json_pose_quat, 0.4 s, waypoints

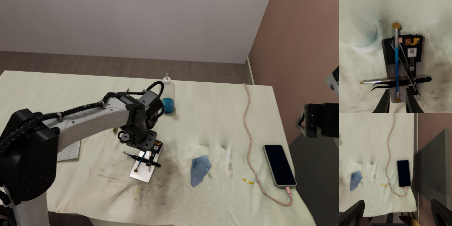R 283 -353 323, 48 0 -88, 1 -100 1, 94. L 326 95 62, 5 -4 -100, -31 -95 3, 22. Camera -5 -27 716, 60 5 -80, 8 -100 0
{"right": {"position": [0.283, -0.353, 0.323], "rotation": [0.003, 0.969, 0.003, 0.248], "gripper": 0.094}, "left": {"position": [0.326, 0.095, 0.062], "rotation": [0.018, 0.987, -0.158, 0.030], "gripper": 0.022}}

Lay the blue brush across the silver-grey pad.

{"left": {"position": [0.323, 0.093, 0.052], "rotation": [0.013, 0.988, -0.150, 0.029], "gripper": 0.023}}
